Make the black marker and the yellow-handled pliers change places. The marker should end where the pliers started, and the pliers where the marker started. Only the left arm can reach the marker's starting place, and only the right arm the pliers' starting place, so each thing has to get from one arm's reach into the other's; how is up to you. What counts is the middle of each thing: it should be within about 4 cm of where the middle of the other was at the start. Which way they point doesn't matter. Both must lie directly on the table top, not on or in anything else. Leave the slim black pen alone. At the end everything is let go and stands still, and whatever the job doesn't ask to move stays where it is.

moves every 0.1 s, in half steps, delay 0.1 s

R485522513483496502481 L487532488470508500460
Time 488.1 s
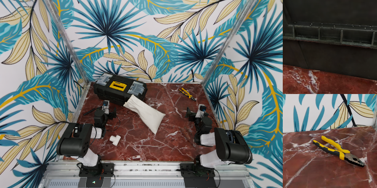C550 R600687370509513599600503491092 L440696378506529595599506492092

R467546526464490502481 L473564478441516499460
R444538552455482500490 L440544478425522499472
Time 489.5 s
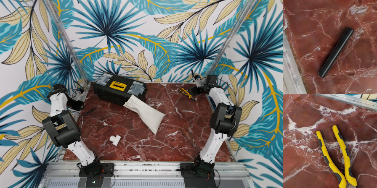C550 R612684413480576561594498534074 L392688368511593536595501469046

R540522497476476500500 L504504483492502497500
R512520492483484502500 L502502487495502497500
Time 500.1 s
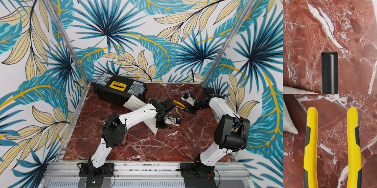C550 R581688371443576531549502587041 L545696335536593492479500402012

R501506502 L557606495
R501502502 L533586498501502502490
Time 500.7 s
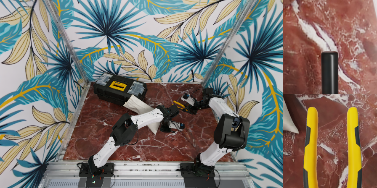C550 R581689371443576530549503587041 L550710335534594491478499402012

L511558491498504504490
L509550489
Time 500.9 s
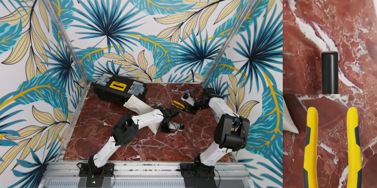C550 R581689371443576530549503587041 L550712335534594491478499402012

L511544491
L511538491
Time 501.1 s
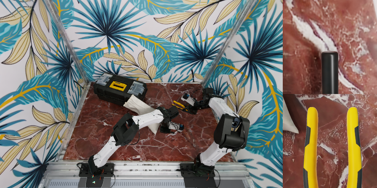C550 R581689371443576530549503587041 L550713335533594491478498402012

L511536491
L511534491
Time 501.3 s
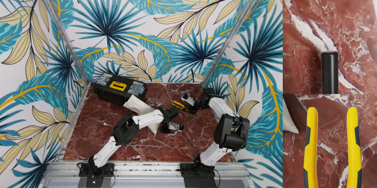C550 R581689371443576530549503587041 L550713335533594491478498402012

L511534491
L508532491
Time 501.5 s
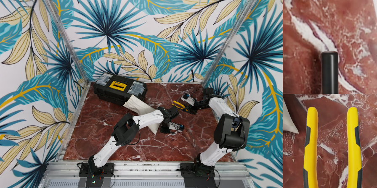C550 R581689371443576530549503587041 L551715334533594491478498403012

L505522493
L502510499
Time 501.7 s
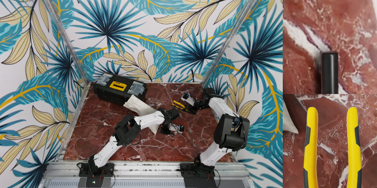C550 R581689372443576530549503587041 L551717333533594490477498403012

hold
hold
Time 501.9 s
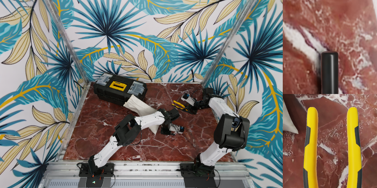C550 R581689372443576530549503587041 L552717334533594490477498403012

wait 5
L497502500500500500540
L497502500500500500540
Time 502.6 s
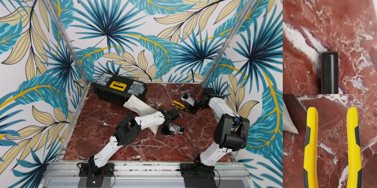C550 R581689372443576530549503587041 L551717334533594490477498403022

L497500500500500500540
L498500501500500500524
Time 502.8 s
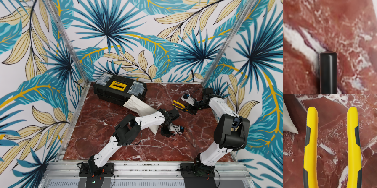C550 R581689372443576530549503587041 L552717333533594490476498403056

L497500503500500500518
L497500503500498500507
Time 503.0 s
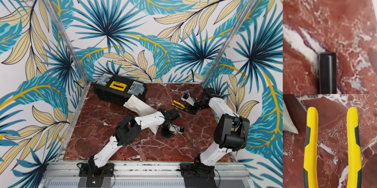C550 R581689372443576530549503587041 L552717333533594490476498403073

hold
hold
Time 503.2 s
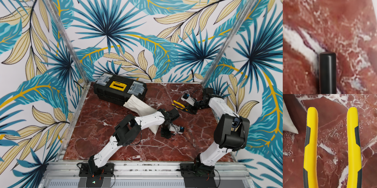C550 R581689372443576530549503587041 L552717333533594490476498403073

hold
L482482497497500503500
L466464495495502504500
L445430495493504501500
L428396497493504495500
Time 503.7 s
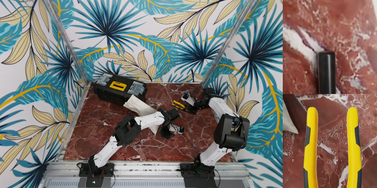C550 R581689372443576530549503587041 L549717333532594489475497403074

R493506477 L406370493495504488500
R484512455497500500490 L400352487499506477500
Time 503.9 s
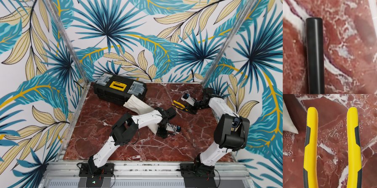C550 R581689371443576530550503587041 L541712333530595487476494403074

R468510419497502500490 L380370467500510476500
R455492404502504499490 L367398452497512476500
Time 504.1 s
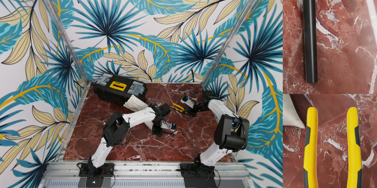C550 R579694364442577527550508586041 L530702332533593487476496403074

R435482392505506496490 L353426454496514480500
R426482392506510495490 L352438468494516478500
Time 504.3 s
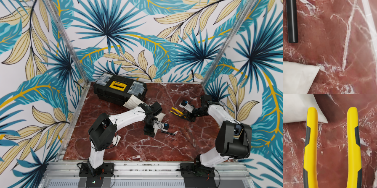C550 R573693354441576527550508586041 L516698327535593485474494404074

R416488398505514493490 L354440495497516476500
R414494408505518493490 L355440508497516476500
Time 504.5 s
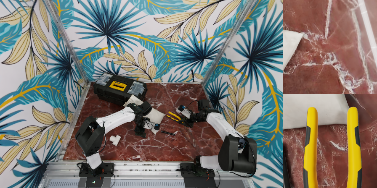C550 R565692343441576527549507587041 L504695328538591485474495404074

R407492425508522493490 L374446518499514477500
R402488437512526495490 L390452520498512480500
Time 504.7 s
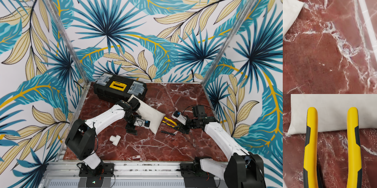C550 R556692333442577526548507588041 L491693332542590486474496403074

R390484450514526501490 L421462513498510483500
R380478464519528507490 L445466511500508484500
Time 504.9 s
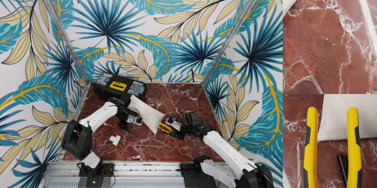C550 R545692324442578525545505589041 L482692335544589485475496403074

R371488475519528513490 L479466500501508486500
R362494483519526518490 L498468494501508489500
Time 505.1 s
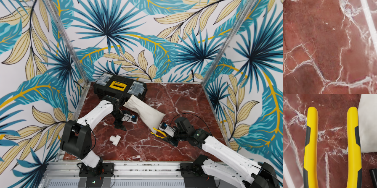C550 R534693316442578523542505590041 L479692336544588485474497404074

R377516499516524515490 L508468493501506489500
R390530511516522515490 L510468494499504490500
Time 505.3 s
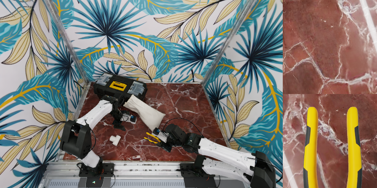C550 R525698310442579522541505591041 L478692336544588484472497404074

R416532529518522514490 L510468496499502490500
R434530537518520514490 L510468496499500490500
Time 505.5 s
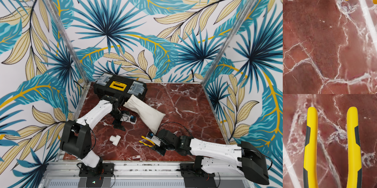C550 R520705309445580522543505590041 L479691336545588484471497404074

R446516542519516515490 L509474498501500492500
R456510544518514514490 L505484496
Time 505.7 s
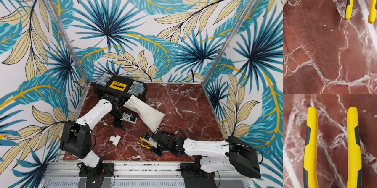C550 R517710309446581523545505589041 L480689336547587484471498404074

R463502540519510513490 L502488496
R468500536518510511490 L500490500
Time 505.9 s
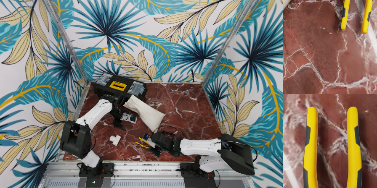C550 R516713310446581523546505589041 L480689335548586483471497404074

R475498535516510510490 L500492503
R481498533517508507490 L500496503
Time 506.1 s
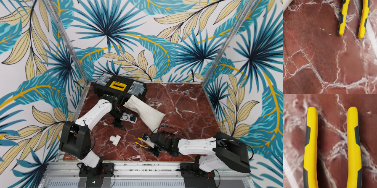C550 R515714310446581523546505589041 L480688335548586484471498404074

R484492530517508507490
R490492528515508505490
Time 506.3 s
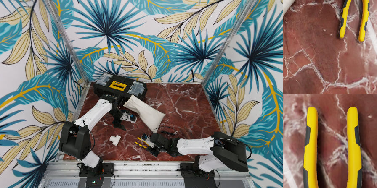C550 R514714311445580524546505589041 L480687335548586484471498404074

R491492526514508504490
R493492525514508504490
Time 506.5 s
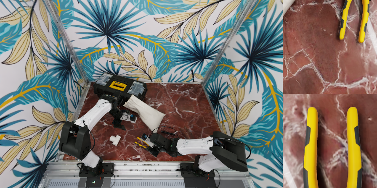C550 R513714311444580524546505589041 L480687335548586484471498404074

R493492525514508504490
R493492525514508504490
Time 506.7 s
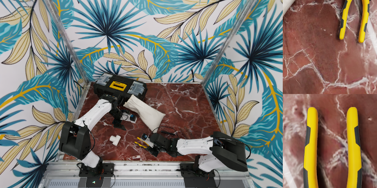C550 R513714311444579525546505589041 L480687335548586484471498404074

R494492524513508502490
R497492521511506501490
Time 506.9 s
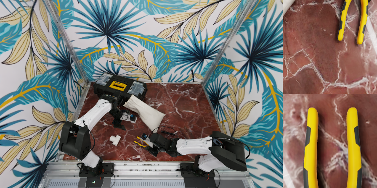C550 R513714312444578527547503588041 L480687335548586484471498404074

R499492514508504501490
R498492507
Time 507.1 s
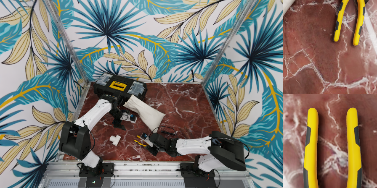C550 R513714314445578530549501587041 L480687335548586484471498404074

R496494501
R496494498
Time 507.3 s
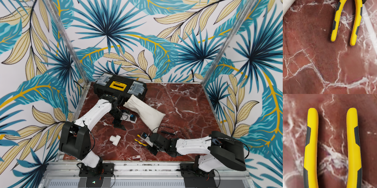C550 R513714314445578532550500587041 L480687335548586484471498404074

R496494498
R497496497
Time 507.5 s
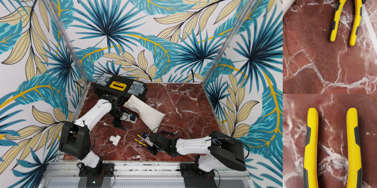C550 R513714314445577531549500587041 L480688336548586484471499404074

R497496497
R497496497
R497496497
R497496497
R497496497
R497496500
R497496500
R497496500
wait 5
R500498500500500500526
R500498500500500500526
R500500500500500500523
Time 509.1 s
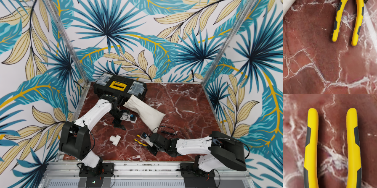C550 R512713314444576532549500587064 L480688336548586484471499404074

R503506500
R506512498
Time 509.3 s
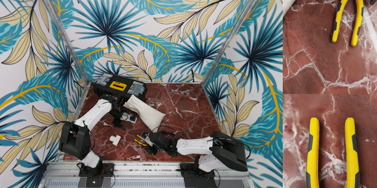C550 R512712315443576532549500587065 L480688336548586484471499404074

R506512498
R534508481491496481500
R563502466485492468500
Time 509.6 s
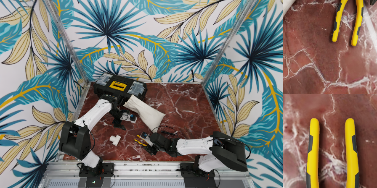C550 R512712314444576532549500587065 L480688336548586484471499404074

R580462461484482469500
R587426463485472474500
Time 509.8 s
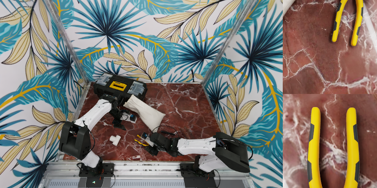C550 R516709312447580527546500589065 L480688335548586484471499404074

R594408500490468485500
R601412536495466491500
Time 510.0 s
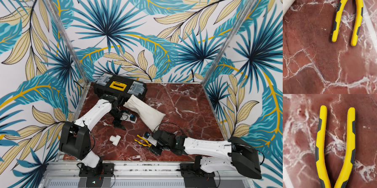C550 R520698313444580524540500592065 L480688335548586484471499404074

R628462552492466485500 L515500487500508500500
R640502544487464479500 L530500471500516500500
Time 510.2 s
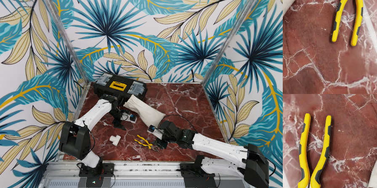C550 R529690322444579525539498592065 L480688335548586484471498404074

R650524519483462478500 L547500456500526500500
R650522498483460483500 L557500447500530500500
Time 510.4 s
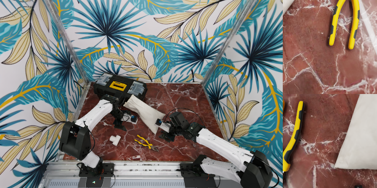C550 R542691329448583523537498593065 L483688332547586481465498406074

R636512482485464489500 L548500455500526500500
R619506475486468493500 L539500463500520500500
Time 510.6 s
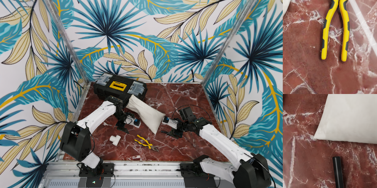C550 R555691332451585520534498594065 L488688327545586476456498410074

R586506470487474498500 L521500481500510500500
R561506473487482501500 L510500494
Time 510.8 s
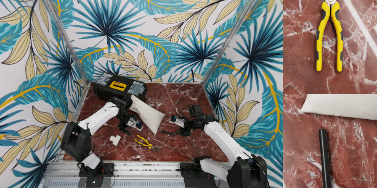C550 R564691333453586518531497595065 L491688325544586475453498412074

R529506469490486504500
R507504472488490505500
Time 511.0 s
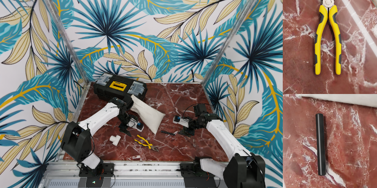C550 R568691333453587517528497596065 L491688325544586474452498412074

R496504471488492505500
R493504474487496506500
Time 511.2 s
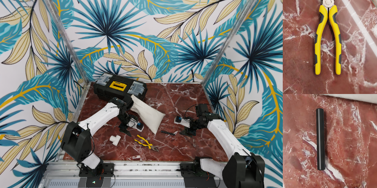C550 R569691333453587516526496596065 L491688325544586474452498412074

R494504476487498506500
R493504477487498506500
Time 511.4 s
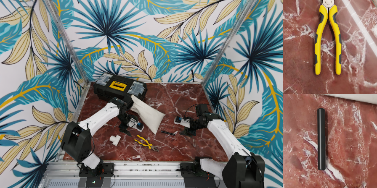C550 R568691332452587516525496597065 L491688325544586475452498412074

R496504480488500505500
R497502487493500504500
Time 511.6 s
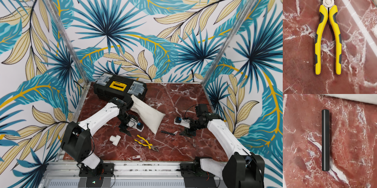C550 R568691331451586513524500597065 L491688325544586475452498412074

R499500493
hold
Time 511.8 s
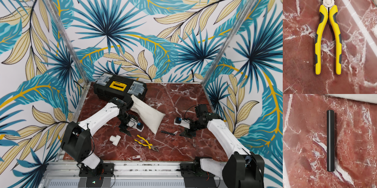C550 R567691330450586511524501597065 L491688325544586475452498412074

hold
hold
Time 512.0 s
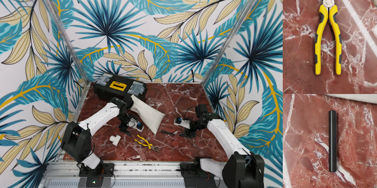C550 R567691330450586511524502597065 L491688325544586475452498412074

hold
hold
R486520523508504501480 L525518504505498496500
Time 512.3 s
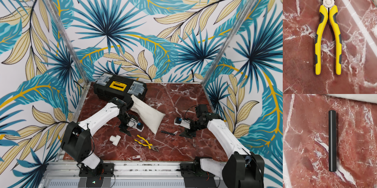C550 R567691330450586511525502597065 L491688325544586475452498412074

R472536546517506501480 L546536507508496493500
R453566544513504502489 L568566493508496493500
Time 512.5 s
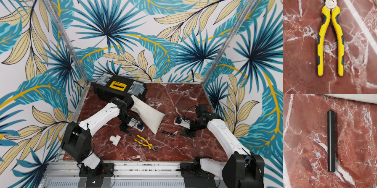C550 R566693332450585513525500597046 L494688326546586477452502412074

R441586533506504500500 L578588482503494495500
R446584526503504500500 L574600472500494497500
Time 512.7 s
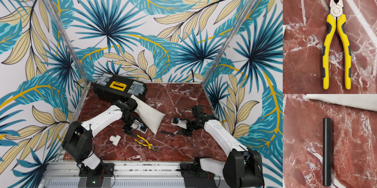C550 R561700332448585512523501597046 L500695322546586476451502413074

R453576523503506497500 L569598469499494498500
R467560523506508498500 L555584475500494500500
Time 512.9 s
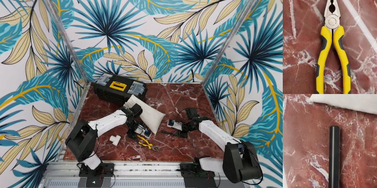C550 R557706333448585509522503598046 L505703318545586474451500413074

R473550518505506496500 L545572482
R482542516505506496500 L533556489502494499500
